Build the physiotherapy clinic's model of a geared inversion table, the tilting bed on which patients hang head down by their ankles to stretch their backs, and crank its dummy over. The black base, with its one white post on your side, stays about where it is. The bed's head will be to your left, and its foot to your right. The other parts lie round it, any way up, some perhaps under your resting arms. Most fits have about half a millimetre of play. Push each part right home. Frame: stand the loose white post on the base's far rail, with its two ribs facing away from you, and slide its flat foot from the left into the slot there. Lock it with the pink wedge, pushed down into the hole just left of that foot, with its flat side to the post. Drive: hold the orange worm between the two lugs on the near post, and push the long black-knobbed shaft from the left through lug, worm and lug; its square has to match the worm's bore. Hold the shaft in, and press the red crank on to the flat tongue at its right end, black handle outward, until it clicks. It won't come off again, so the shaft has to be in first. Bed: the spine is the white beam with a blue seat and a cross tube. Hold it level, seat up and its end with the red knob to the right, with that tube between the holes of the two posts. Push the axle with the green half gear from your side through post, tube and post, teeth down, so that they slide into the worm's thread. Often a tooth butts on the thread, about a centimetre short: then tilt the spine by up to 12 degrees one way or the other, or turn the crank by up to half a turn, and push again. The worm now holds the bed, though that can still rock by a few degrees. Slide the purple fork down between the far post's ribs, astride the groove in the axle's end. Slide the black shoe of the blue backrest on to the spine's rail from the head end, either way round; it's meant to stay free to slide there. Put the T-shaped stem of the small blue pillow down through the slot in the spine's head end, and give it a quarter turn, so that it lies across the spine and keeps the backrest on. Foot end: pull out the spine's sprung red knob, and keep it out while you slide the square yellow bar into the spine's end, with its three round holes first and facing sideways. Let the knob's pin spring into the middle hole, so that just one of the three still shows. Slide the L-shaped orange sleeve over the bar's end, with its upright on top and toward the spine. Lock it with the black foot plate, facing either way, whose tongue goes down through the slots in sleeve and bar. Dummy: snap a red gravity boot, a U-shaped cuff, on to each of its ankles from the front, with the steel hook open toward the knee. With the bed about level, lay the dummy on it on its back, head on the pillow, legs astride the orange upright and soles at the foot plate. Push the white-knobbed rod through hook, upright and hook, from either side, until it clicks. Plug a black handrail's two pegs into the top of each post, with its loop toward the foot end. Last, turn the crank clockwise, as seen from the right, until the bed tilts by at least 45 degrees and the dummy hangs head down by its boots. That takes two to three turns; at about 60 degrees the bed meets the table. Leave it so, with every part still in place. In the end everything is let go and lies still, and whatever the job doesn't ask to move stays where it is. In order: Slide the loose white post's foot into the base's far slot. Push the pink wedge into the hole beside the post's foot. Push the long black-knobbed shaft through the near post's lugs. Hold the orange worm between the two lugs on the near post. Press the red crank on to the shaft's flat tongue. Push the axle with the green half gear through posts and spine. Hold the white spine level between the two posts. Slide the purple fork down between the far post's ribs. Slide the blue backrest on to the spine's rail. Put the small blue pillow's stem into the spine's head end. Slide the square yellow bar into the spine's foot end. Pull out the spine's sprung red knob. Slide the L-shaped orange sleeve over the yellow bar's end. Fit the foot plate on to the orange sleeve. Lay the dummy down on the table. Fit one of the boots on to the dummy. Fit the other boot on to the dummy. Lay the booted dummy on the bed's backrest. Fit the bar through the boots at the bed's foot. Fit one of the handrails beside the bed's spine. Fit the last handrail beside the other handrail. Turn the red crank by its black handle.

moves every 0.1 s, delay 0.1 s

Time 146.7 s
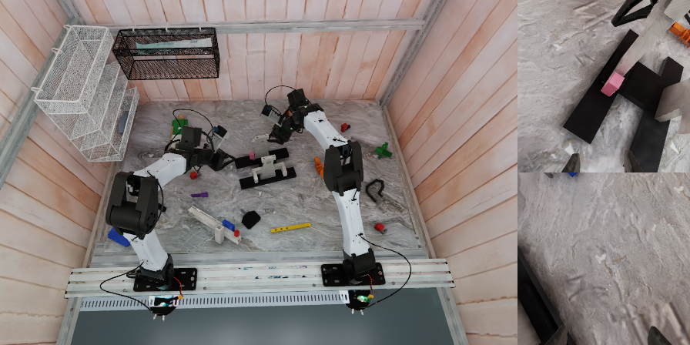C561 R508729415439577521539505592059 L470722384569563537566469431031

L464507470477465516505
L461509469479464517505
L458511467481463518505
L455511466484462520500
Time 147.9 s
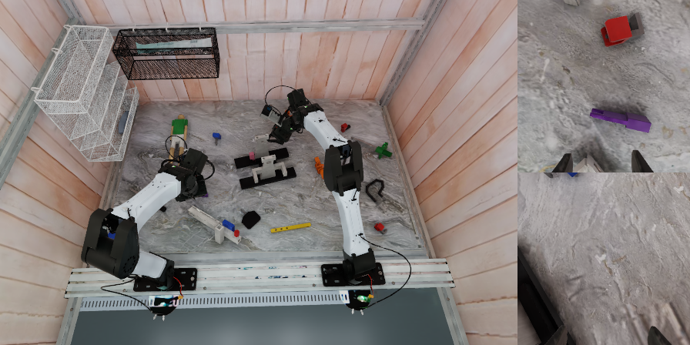C561 R508729415439577521539505592059 L435728349482594528594508533042

L446506477509470534500
L449504481511473534500
L457503487514478531500
L463501493517482529500
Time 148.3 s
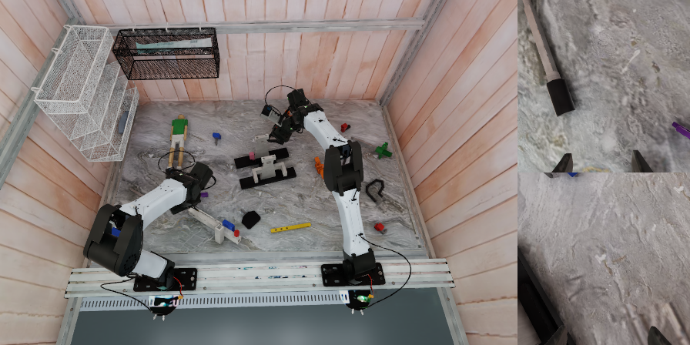C561 R508729415439577521539505592059 L422732341451584521576530557042

L470498496516487525500
L475497499515491522500
L484496503512494514500
L492497505509496507500
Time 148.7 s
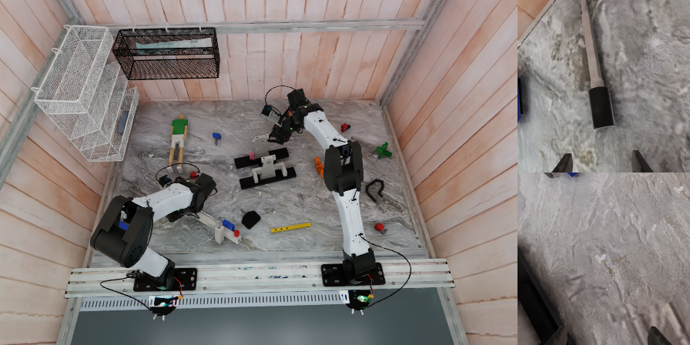C561 R508729415439577521539505592059 L414734337433571520561538569042

L496496507507498504500
L496496506505499504500
L496496505504500505500
L496496504503500505500
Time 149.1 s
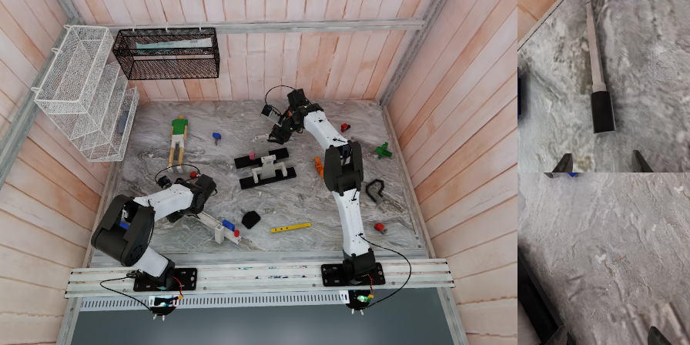C561 R508729415439577521539505592059 L414735338432570522560536572042

L496495503503500505500
L495495503503500505500
L496495503503500505500
L496496503503500505500
L496495503503500505500
L495495503503500505500
L495495503503500505500
L495495503503500505500
L496495503503500505500
L494494503507498505500
L492492504512496504500
L493495503516494499500
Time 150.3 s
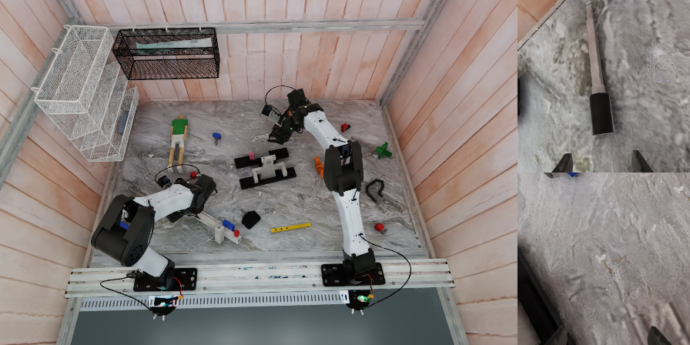C561 R508729415439577521539505592059 L413735338431569523559534573042

L496498503519493494500
L498499504520492492500
L497499504520491491500
L498500505518492492500
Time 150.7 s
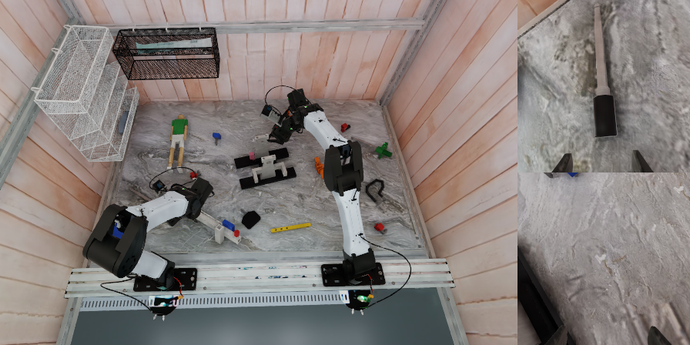C561 R508729415439577521539505592059 L412735337434569530556519581042

L499500504516493492500
L496505506511496495500
L492510508505498498500
L487515511
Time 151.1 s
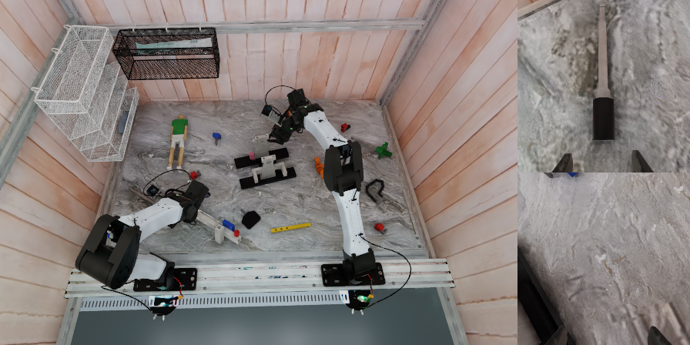C561 R508729415439577521539505592059 L411736337437570535552504585042

L485517514
L486517514
L489514515
L495507515503502501500
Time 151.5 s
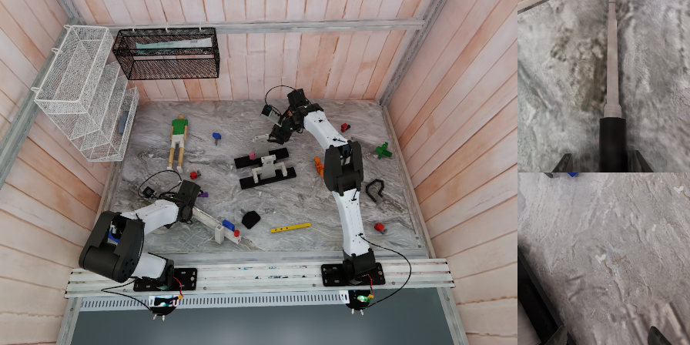C561 R508729415439577521539505592059 L406741339437570533550505587042

L499501513504502501500
L501499509503502501500
L500499505
L499500503
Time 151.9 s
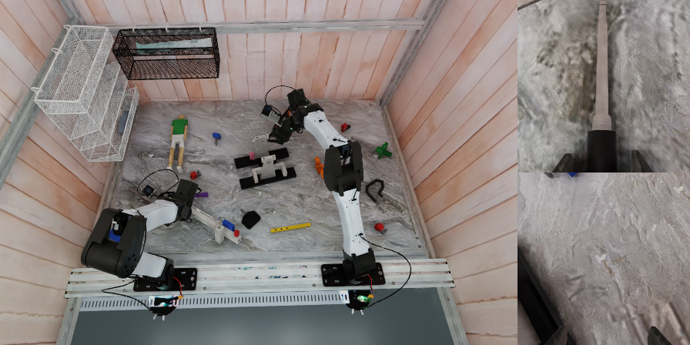C561 R508729415439577521539505592059 L406742341438570535551502586042

L499500502
L499500502
hold
hold
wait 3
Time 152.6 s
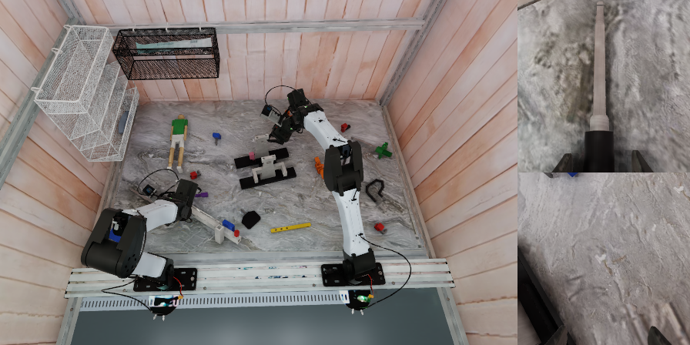C561 R508729415439577521539505592059 L406742342438570536552502585042

hold
hold
L498500499
L498500499
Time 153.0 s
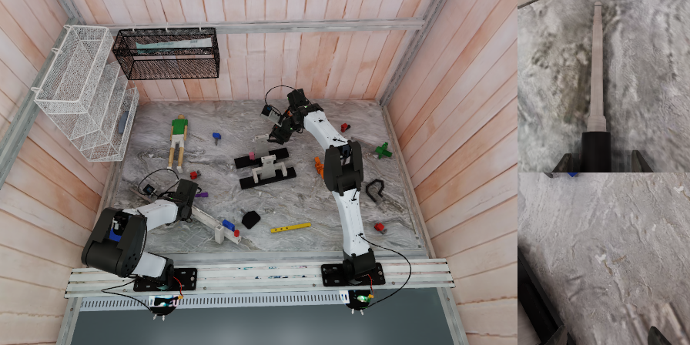C561 R508729415439577521539505592059 L406742342438569536552502585042

L497499499
L496498500501498502500
L496498500
L497498500
L499498500501499501460
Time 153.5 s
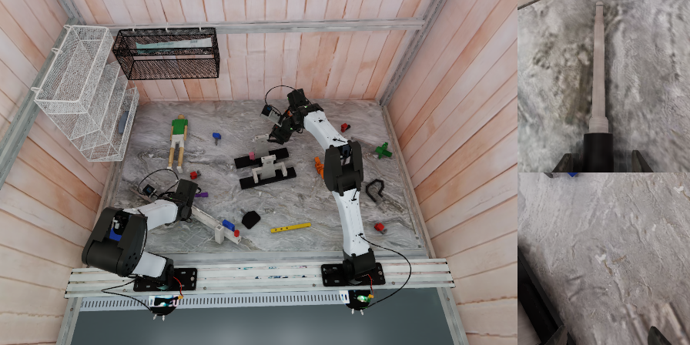C561 R508729415439577521539505592059 L405742342438569536552503585042

L500499500500500500460
L500499500500500500480
L500499500500500500481
L500499500500500500481
